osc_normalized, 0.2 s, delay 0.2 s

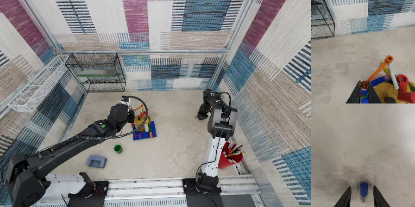R 429 -417 19, -1 -3 -100, -88 48 -1, 33. L 364 83 222, 84 -19 -51, -21 -98 1, 10. Camera -45 -60 794, 62 -1 -78, -3 -100 -1

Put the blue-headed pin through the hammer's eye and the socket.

[0.000, 0.000, 0.000, 0.000, 0.000, 0.000, 0.26, 0.000, 0.000, 0.000, 0.000, 0.000, 0.000, 1.00]
